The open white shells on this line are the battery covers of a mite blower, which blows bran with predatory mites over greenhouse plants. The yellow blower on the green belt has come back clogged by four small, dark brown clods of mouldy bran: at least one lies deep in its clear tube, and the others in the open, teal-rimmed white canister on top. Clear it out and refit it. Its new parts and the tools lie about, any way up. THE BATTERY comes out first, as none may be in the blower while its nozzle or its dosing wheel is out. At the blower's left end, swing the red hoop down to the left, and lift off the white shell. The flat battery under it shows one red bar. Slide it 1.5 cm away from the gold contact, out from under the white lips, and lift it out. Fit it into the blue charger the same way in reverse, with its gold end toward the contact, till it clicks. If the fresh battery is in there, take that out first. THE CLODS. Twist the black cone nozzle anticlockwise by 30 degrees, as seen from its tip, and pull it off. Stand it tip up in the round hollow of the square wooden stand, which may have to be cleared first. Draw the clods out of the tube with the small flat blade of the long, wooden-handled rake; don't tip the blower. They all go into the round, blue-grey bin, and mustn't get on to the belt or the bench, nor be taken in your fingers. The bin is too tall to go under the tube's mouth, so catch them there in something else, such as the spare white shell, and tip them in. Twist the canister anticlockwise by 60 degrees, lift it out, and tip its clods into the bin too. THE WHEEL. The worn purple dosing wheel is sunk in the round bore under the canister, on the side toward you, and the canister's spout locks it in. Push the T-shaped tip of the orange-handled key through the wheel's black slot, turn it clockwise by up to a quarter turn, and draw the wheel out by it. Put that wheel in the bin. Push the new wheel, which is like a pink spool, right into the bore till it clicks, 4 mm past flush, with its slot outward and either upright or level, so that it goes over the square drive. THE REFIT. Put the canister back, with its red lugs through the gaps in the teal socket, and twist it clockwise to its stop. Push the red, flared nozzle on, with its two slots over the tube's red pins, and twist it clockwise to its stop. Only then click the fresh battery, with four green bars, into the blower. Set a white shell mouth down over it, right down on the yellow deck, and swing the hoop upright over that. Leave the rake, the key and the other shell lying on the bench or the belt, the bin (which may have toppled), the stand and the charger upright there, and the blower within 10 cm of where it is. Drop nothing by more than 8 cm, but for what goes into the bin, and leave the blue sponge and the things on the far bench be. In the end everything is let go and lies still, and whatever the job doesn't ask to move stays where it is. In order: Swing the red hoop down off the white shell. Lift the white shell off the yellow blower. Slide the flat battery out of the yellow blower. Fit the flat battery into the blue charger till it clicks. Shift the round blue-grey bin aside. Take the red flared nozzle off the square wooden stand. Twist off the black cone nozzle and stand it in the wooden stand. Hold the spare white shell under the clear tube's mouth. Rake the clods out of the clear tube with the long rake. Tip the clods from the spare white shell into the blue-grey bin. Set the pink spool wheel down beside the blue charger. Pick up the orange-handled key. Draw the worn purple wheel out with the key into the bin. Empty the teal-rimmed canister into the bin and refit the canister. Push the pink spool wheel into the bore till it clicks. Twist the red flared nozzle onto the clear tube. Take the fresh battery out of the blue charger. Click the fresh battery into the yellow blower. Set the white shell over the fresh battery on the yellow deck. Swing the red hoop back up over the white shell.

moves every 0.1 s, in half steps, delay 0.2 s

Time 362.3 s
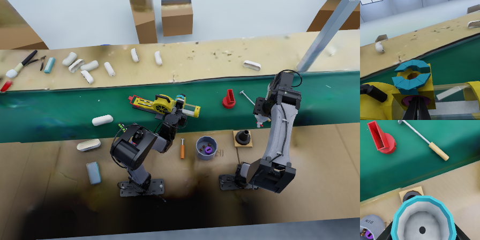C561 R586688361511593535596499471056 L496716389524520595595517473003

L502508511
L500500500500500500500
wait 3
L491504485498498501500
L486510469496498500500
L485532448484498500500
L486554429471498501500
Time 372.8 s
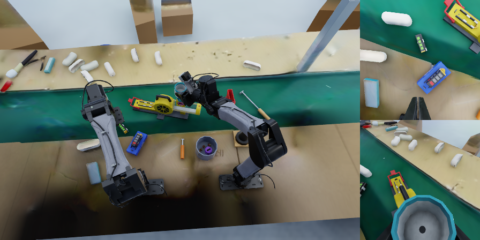C561 R496693396432541560566500575056 L426690351485593534592501540003

R505532501495504496490
R507532500494504494490
R500500500500500500490
hold
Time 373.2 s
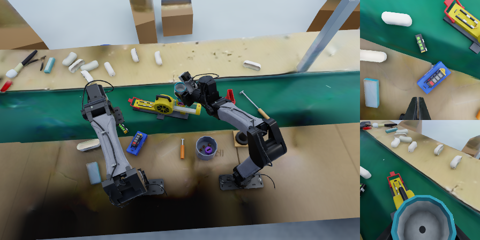C561 R496693397431540561566499575056 L426690351485593534592501540003

R502500499
R503498498
R503498498
R504498495
R504496495
R506494494497500499490
R508492490495500496490
R510488489491502493490
R513484487488502491490
R514466492489504493490
R511446496494504494490
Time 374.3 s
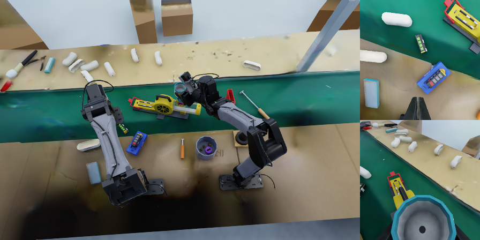C561 R496693396431541560566499575056 L426690351484593534592501540003

R511446498498504497490
R511452498
R511476496
R513490494
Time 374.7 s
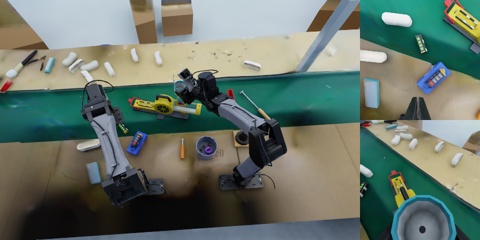C561 R496690397432544559566501575056 L426690351484593534592501540003

R511486496
R511486496
R511486496
R511486496
R511486496
R511486496
R509490495
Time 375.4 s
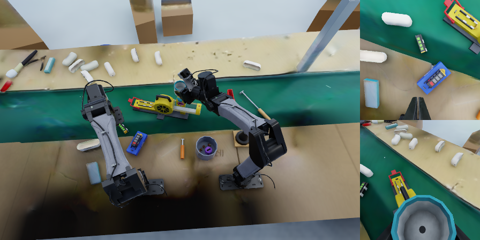C561 R496690396432545558566501575056 L426690351484593534592501540003

R507496496
R503506498
R502508499
R502506499
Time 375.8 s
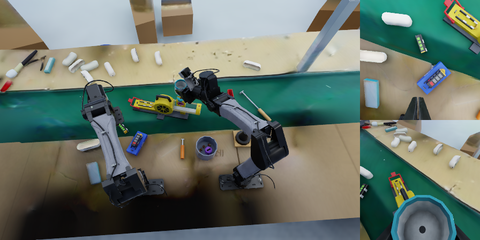C561 R497688396433544560566500575056 L426690351484593534592501540003

hold
hold
hold
hold
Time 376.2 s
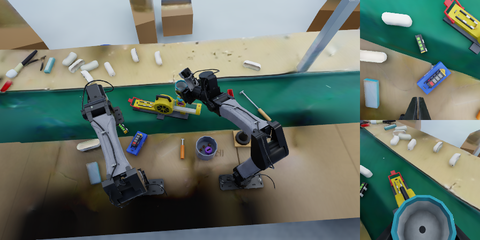C561 R497689396433545560567500574056 L426690351484593534592501540003

R499504503
R498508504
R498512504
R496514505
R495514508
R495512510
R494508513
R494506513
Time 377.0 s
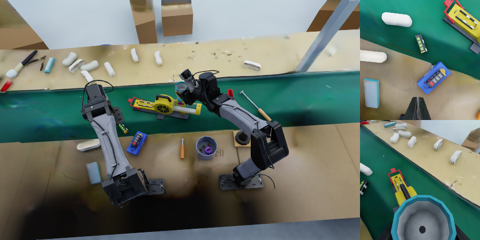C561 R498690395434546559567501574056 L426690351484593534592501540003

R493508511
R493510511
R493514511
R495516510
